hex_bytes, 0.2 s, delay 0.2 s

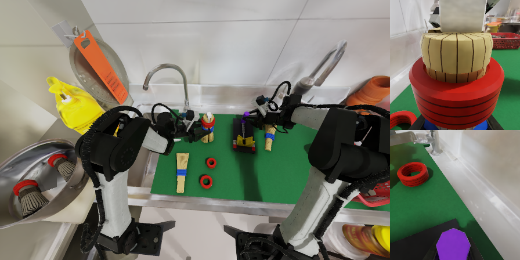R 241 499 412, -77 42 48, 53 1 85, 26. L 39 463 324, 99 3 16, 16 -1 -99, 47. Camera 556, -3 83 56, 100 3 0

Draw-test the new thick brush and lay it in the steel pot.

8008037FB800800800FFF807802800800800800FE3
